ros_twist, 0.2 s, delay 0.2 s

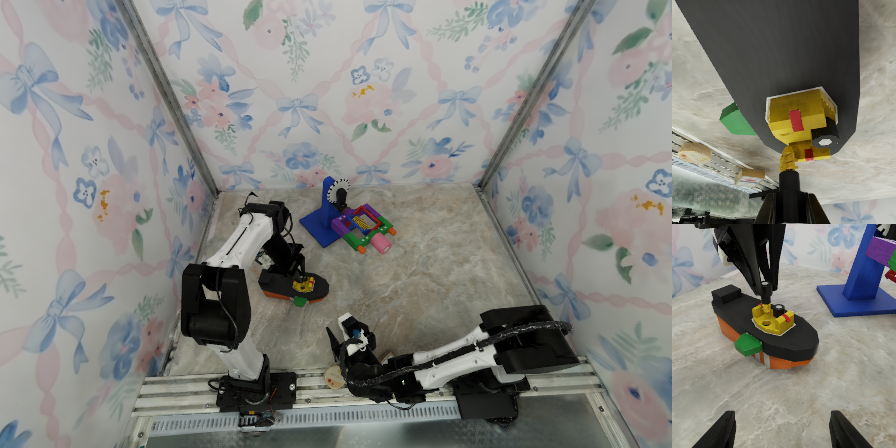R 118 88 128, 85 46 -26, 48 -88 0, 55. L 257 194 141, -18 -38 -91, 90 -43 0, 16. Camera -123 113 859, 62 -3 -78, -5 -100 1

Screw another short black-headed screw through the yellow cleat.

right_twist: {linear: {x: 0.000, y: 0.000, z: 0.000}, angular: {x: 0.00, y: 0.00, z: 0.00}}
right_gripper: {position: 0.056}
left_twist: {linear: {x: 0.000, y: 0.004, z: -0.010}, angular: {x: 0.00, y: -0.02, z: 0.01}}
left_gripper: {position: 0.013}
